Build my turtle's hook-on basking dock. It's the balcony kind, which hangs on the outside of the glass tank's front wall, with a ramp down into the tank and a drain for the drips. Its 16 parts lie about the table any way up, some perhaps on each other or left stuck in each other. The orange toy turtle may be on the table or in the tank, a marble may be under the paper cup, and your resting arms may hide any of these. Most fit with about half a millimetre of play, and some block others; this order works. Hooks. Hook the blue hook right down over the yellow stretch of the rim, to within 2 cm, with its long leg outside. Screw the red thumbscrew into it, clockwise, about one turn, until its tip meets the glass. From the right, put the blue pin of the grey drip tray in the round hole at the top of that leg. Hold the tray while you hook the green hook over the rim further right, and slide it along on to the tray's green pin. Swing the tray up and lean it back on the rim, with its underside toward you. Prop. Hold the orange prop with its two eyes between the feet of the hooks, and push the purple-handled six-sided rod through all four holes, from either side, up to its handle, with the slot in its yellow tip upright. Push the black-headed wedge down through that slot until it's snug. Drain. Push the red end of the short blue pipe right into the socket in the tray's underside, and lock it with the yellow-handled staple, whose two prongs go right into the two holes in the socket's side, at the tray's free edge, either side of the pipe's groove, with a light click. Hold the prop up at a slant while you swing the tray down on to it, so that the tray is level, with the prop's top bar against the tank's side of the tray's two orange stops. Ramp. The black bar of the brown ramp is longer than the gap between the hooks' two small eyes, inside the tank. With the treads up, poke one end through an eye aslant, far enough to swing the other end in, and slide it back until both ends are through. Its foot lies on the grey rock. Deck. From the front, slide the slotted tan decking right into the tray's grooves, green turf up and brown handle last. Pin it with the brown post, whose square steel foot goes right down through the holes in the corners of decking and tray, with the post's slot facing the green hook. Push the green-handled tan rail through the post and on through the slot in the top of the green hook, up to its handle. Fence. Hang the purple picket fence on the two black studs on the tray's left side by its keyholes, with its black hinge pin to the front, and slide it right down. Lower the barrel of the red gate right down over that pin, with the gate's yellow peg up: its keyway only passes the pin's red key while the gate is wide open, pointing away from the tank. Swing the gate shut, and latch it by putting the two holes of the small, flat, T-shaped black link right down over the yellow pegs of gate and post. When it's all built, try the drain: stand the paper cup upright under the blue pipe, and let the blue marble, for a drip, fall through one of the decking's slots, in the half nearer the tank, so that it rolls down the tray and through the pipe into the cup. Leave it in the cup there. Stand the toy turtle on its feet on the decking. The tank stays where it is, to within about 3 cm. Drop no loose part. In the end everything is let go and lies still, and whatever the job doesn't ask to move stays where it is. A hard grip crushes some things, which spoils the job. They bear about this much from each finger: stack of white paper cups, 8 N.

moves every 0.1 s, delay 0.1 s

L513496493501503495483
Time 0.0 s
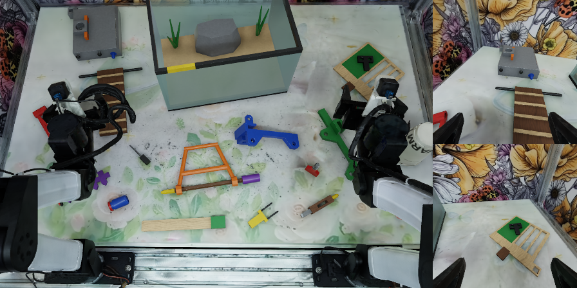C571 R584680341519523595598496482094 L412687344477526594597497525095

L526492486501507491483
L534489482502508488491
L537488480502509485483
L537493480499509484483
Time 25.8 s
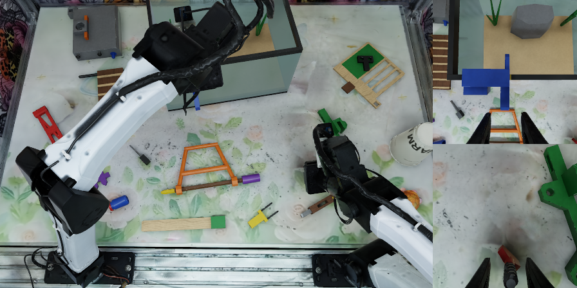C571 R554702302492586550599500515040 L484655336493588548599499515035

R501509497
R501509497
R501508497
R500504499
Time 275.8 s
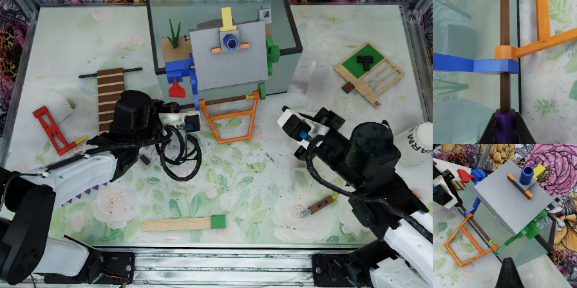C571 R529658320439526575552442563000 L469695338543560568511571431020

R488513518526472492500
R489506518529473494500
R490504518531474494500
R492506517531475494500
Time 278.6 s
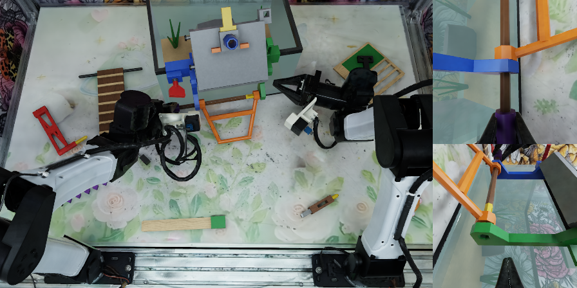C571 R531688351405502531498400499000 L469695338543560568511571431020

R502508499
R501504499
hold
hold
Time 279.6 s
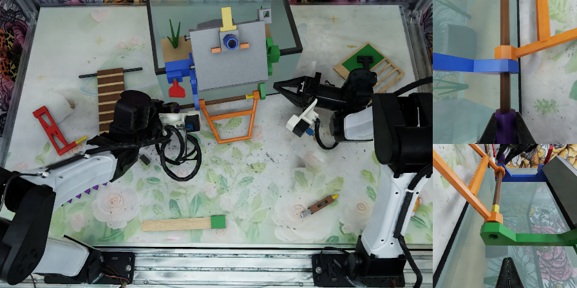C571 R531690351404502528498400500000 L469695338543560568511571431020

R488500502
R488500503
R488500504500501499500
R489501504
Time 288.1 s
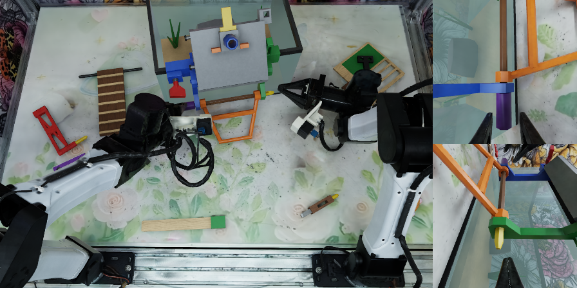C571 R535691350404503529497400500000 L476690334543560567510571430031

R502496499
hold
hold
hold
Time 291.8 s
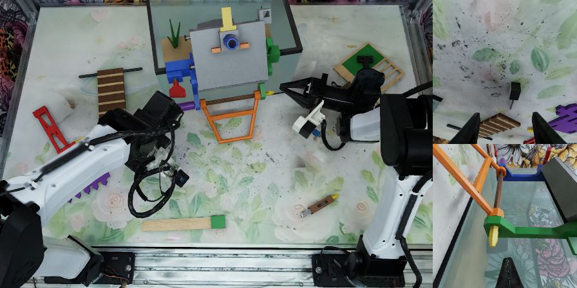C571 R535690349404503529497400499000 L452698309485597520436506424059

L496501495498501504500
L497500497
hold
hold
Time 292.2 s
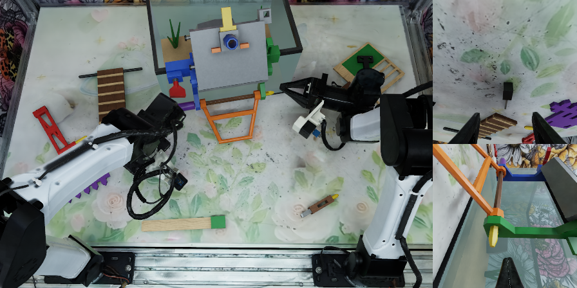C571 R535690349404503529497400499000 L451698308482597518435502424059

hold
hold
L500497499500493497500
L499493498500485496500
L498490496500479494495
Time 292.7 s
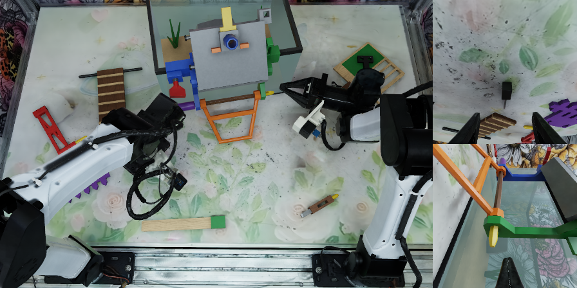C571 R535690349404503529497400499000 L451698307481597518437502422059

L498488495501474493495
L497489493500472492493
L498487492500471492500
L498485493501471491495
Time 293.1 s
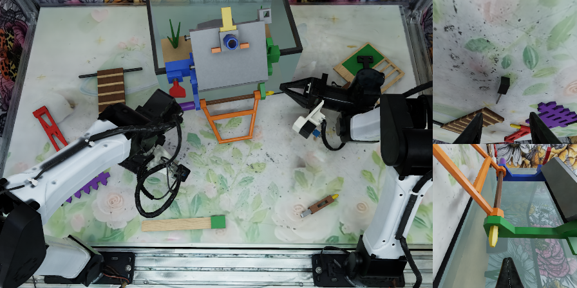C571 R535690349404503529497400499000 L450695307481597514457504410051

L498485493501471491500
L498485492500470491500
L499485492500470492500
L499486492500470492500
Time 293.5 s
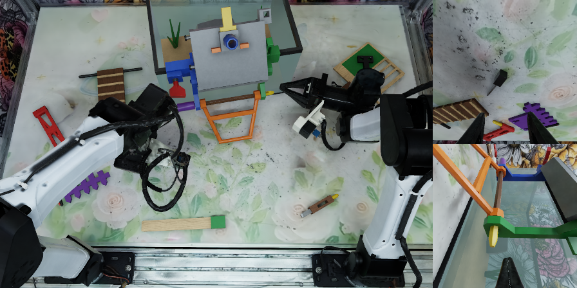C571 R535690349404503529497400499000 L449692305483598510482507402048

L499486492500470492500
L498485492500470492500
L499485492500470492500
L499485492500470493500
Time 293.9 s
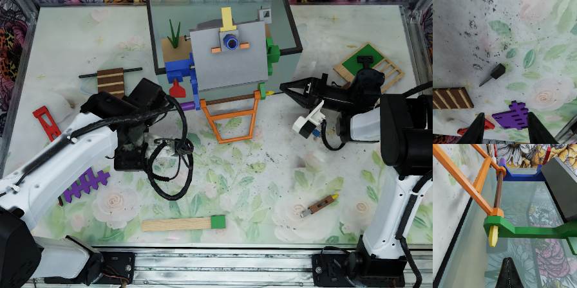C571 R535690349404503529497400499000 L447688304486599506509507401048

L499485492499470493500
L499485492499470493500
L499485492499470494500
L499485492499470494500
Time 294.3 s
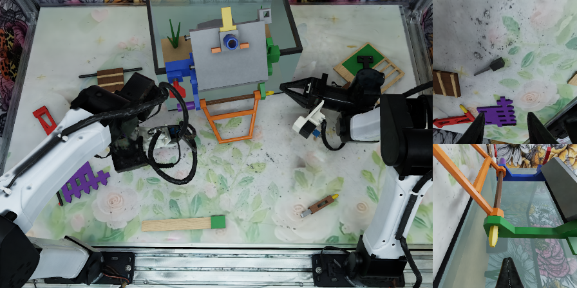C571 R535690349404503529497400499000 L446685302488599501535505406048

L499485492499470494500
L499486493499470494500
L499487493499470495500
L499491496499470495500
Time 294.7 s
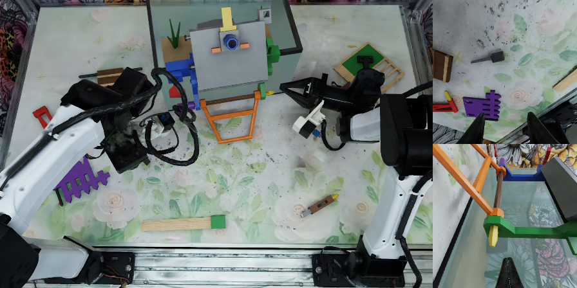C571 R535690349404503529497400499000 L446682301491600497558503419048

L499493498499470495500
L499498501499470495500
L500502504499470495500
L501506507498470496500
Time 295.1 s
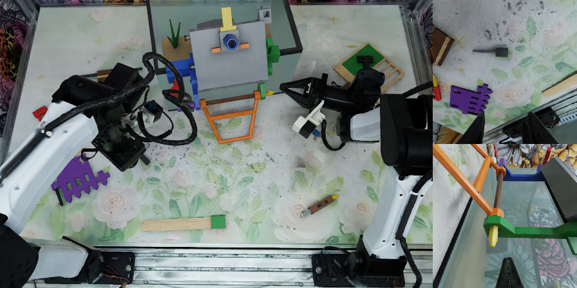C571 R535690349404503529497400499000 L444681301495600494578501437048

L501509509498470496500
L501511512498470496500
L501510513499470496500
L501510514499470496500
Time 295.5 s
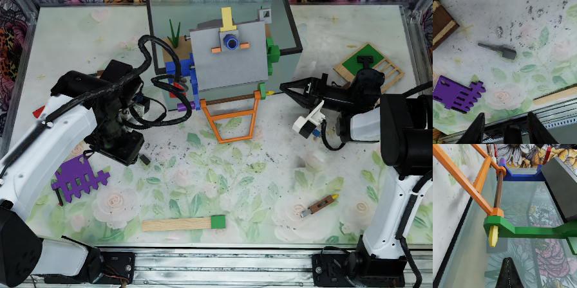C571 R535690349404503529497400499000 L443684303497599489592498461048

L502510514499471496500
L502510514499471497500
L502510515499471497500
L502510515499470497500
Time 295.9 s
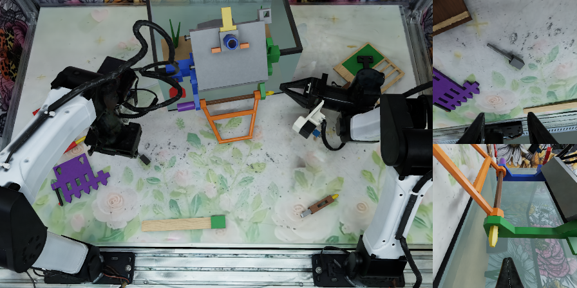C571 R535690349404503529497400499000 L443687305501599486599497486048

L501510515499470497500
L501510515499470497500
L501510515498470497500
L501510515498470497500
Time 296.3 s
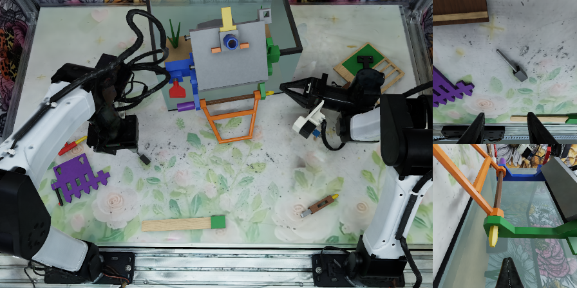C571 R535690349404503529497400499000 L442691309505599484599497513048

L501510515498470498500
L500510514497471498500
L500510514497471498500
L500510513497472498500
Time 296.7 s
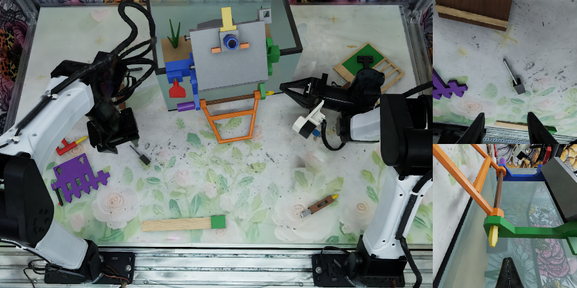C571 R535690349404503529497400499000 L441694312510598482592498539048

L500509512497475498500
L501508511498478498500
L501507511498479498500
L501507510498480498500
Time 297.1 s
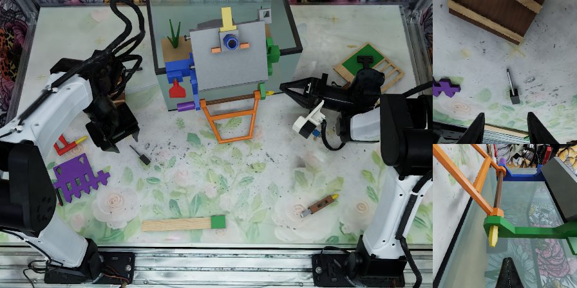C571 R535690349404503529497400499000 L441697314513597482582499557048

L500507510497480499500
L500505508498484499500
L501503506499489499500
L501501504500493498500
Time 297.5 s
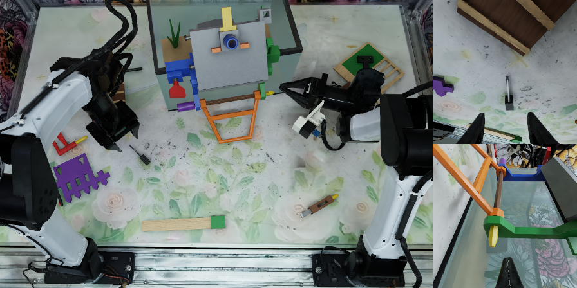C571 R535690349404503529497400499000 L441698316516597481574501568048

L501501503500495498500
L501501503500496498500
L500501503500496498500
L500501502500497499500
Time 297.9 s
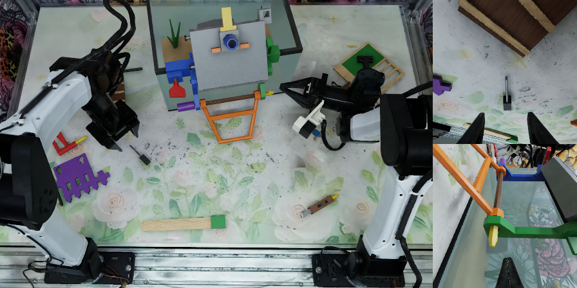C571 R535690349404503529497400499000 L441698317517597482572500570048

hold
hold
hold
hold
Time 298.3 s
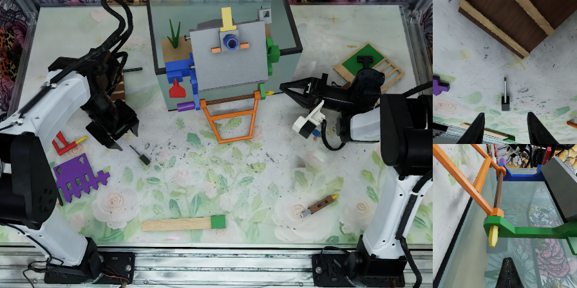C571 R535690349404503529497400499000 L441698317518597482570500571048

hold
hold
L503510497500500500483
L504517495500500500483
L506523493500500499491
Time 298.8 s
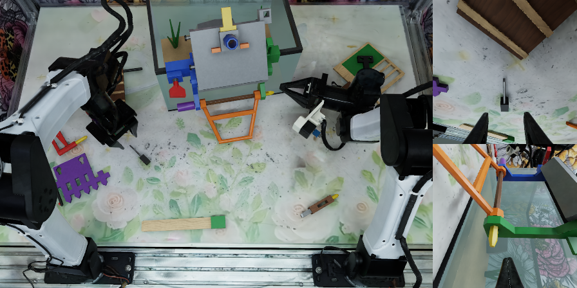C571 R535690349404503529497400499000 L441700317518597483570499572032

L505518493
L505516495
L505514496
L505515494
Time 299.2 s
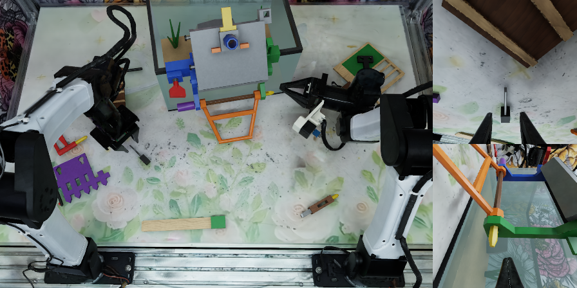C571 R535690349404503529497400499000 L442704316519597484569499572032

L505514494
L504511495
L504510495
L503511494
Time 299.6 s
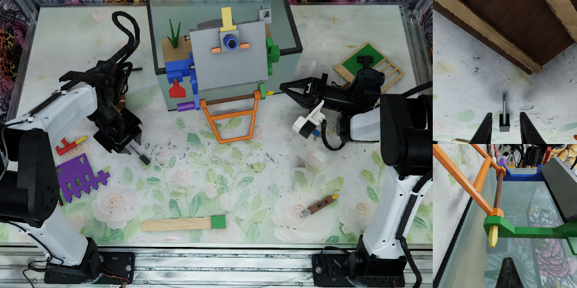C571 R535690349404503529497400499000 L443707316519597484569498572032

L504512492
L503511492
L503507493
L502505495
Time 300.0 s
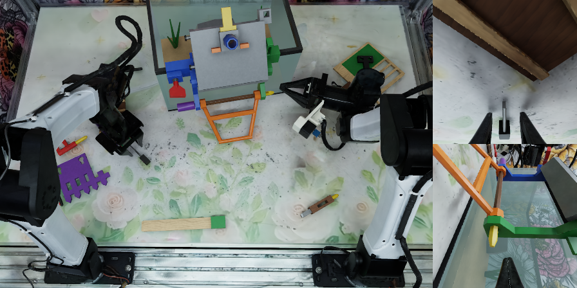C571 R535690349404503529497400499000 L443709316519597484569498572032

L502504494
L502504494
L502504493
L501503494
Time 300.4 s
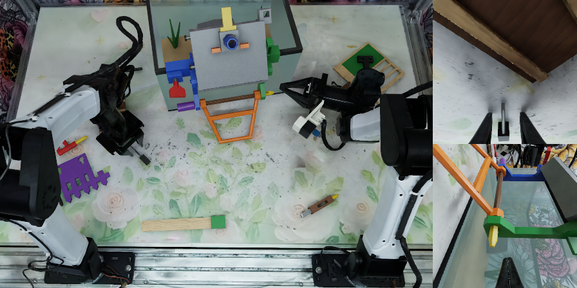C571 R535690349404503529497400499000 L444710315519597484570498572032

L500502496
hold
hold
hold
L500500500499499500468
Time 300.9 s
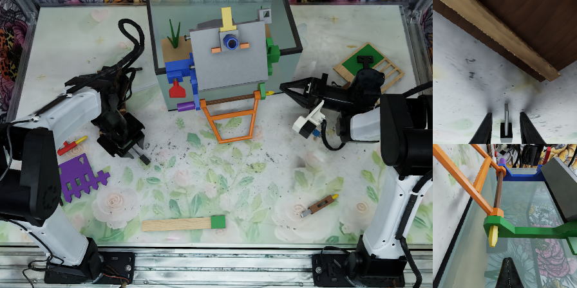C571 R535690349404503529497400499000 L444710314519597483570499572032

L500500499499499500468
L500500500500499500488
hold
hold
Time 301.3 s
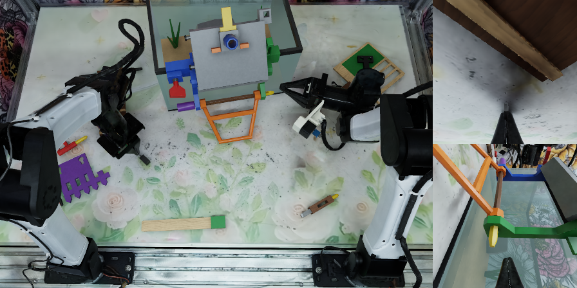C571 R535690349404503529497400499000 L444710314519597483569499572003

hold
L499490500
L499481500
L499466499
L500451501
L500456502
L500469500
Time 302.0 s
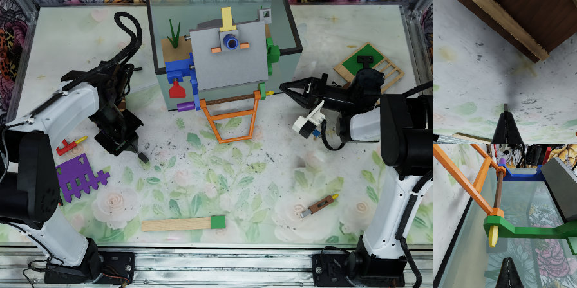C571 R535690349404503529497400499000 L444702315519597483569499572003

L499484495
L499490496
L499491499
L500491501
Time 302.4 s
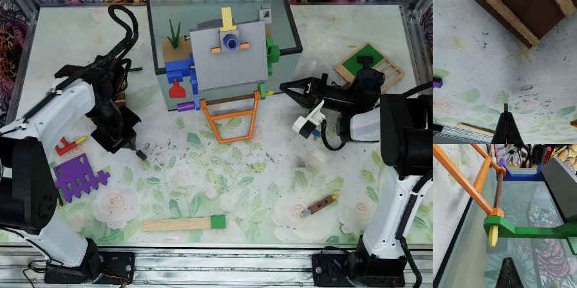C571 R535690349404503529497400499000 L444700314519596481569501572003

L500491502
L500492503
L500494502
L500497501
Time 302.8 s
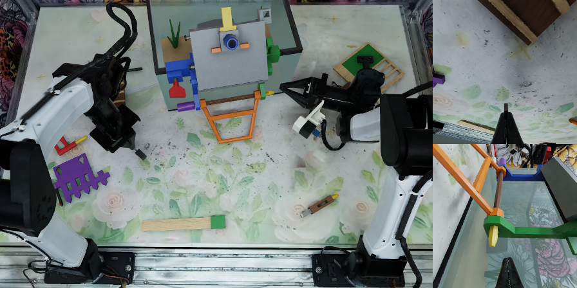C571 R535690349404503529497400499000 L444698314519597483569499572003

hold
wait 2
R499500485499499500540 L510498492500504498498
R498500470499499500540 L521495482501508496498
R497499458499499500529 L529493474501511495498
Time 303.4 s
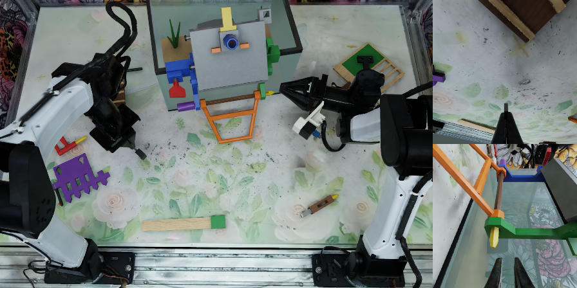C571 R535691346404503529497400502039 L446697313519597483571498570003

R497496470502499500505 L523496476500508495498
R493493471502499499500 L522498477499508495498
R490492468501499499500 L524500474498508494498
R487492459499499498500 L528499469498510494498
